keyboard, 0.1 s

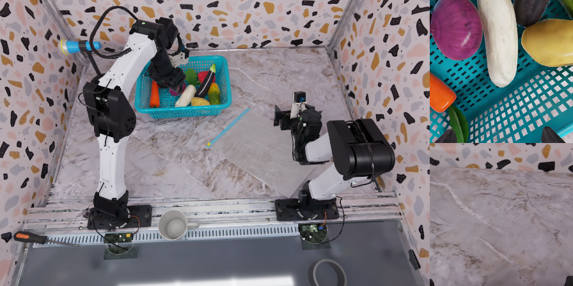R 277 759 559, -8 28 96, 99 -6 10, 90. L -150 696 598, 11 99 9, 84 -4 -55, 66. Camera 842, 0 88 47, 100 0 0

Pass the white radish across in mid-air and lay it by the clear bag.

L> d2 f7 w3 k1 x1
